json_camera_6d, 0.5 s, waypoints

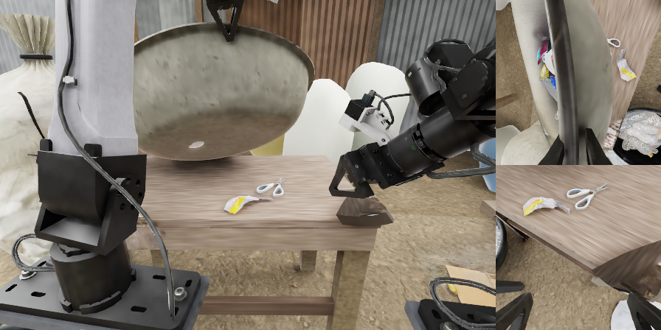R 185 31 441, -38 45 81, 85 -17 49, 92. L -38 -268 517, 12 73 67, 16 65 -74, 17. Camera 299, 0 -94 -35
{"right": {"position": [0.185, 0.031, 0.441], "rotation": [-0.357, -0.879, 0.316, 0.855, -0.171, 0.490], "gripper": 0.092}, "left": {"position": [-0.038, -0.268, 0.517], "rotation": [0.980, -0.194, 0.039, 0.159, 0.655, -0.739], "gripper": 0.017}}

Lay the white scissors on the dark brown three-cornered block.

{"right": {"position": [0.181, 0.026, 0.441], "rotation": [-0.361, -0.885, 0.294, 0.845, -0.177, 0.504], "gripper": 0.092}, "left": {"position": [-0.035, -0.281, 0.507], "rotation": [0.974, -0.225, -0.005, 0.150, 0.665, -0.732], "gripper": 0.001}}
